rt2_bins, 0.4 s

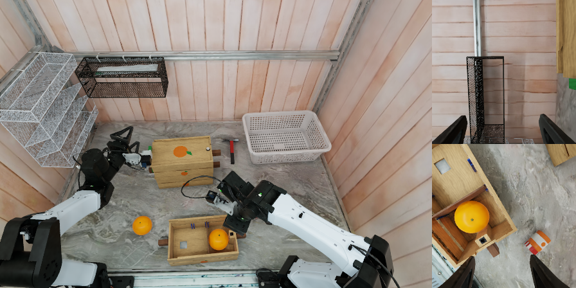R 170 -130 154, 21 18 -96, 89 -43 12, 63. L 437 226 251, 93 -36 -1, 0 1 -100, 77. Camera -119 -62 882, 63 -1 -77, -2 -100 0

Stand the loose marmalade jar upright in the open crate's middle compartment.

0 162 85 115 174 104 54 84 128 128 128 128 128 128 43
